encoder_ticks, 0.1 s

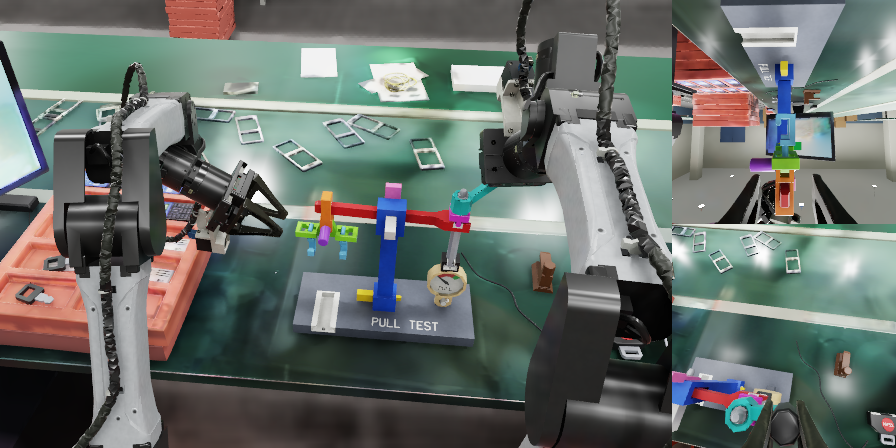R joints -4 80 83 -48 -11 -8, 387 -192 295, 71 15 -69, 17 -98 -3, 18. L joints 8 122 104 -87 58 -73, 387 109 178, -2 -86 -51, 100 -2 0, 38. Camera -262 -45 730, 76 8 -64, 10 -99 0
2007,2958,2995,1505,1925,1954,18,2134,3438,3235,1060,2710,1215,38

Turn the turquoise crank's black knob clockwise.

2005,2961,3002,1502,1924,1953,0,2134,3438,3235,1060,2710,1215,39
